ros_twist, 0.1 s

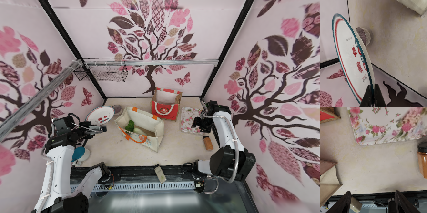R 243 -330 183, 9 21 -97, -37 -90 -23, 68. L 257 372 228, 71 1 -70, -70 -2 -71, 3. Camera -57 -59 799, 64 -2 -77, -3 -100 0

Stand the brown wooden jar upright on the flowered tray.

right_twist: {linear: {x: -0.017, y: -0.083, z: -0.046}, angular: {x: -0.12, y: 0.16, z: 0.19}}
right_gripper: {position: 0.068}
left_twist: {linear: {x: -0.010, y: 0.005, z: -0.088}, angular: {x: 0.01, y: -0.05, z: 0.07}}
left_gripper: {position: 0.000}
